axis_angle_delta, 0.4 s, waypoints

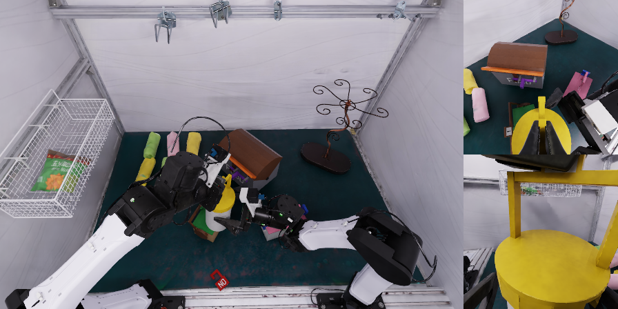R 229 85 227, 22 97 12, 97 -22 2, 91. L 239 87 334, 64 -53 -56, -66 -75 -4, 7. Camera -133 63 875, 65 -1 -76, -2 -100 0

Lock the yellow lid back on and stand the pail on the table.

right position: 0.9 -1.4 -1.0; rotation: -0.29 0.41 -0.86 4.7; gripper: 9.2
left position: 0.6 -0.4 1.0; rotation: -0.87 -0.27 0.41 4.2; gripper: 0.0
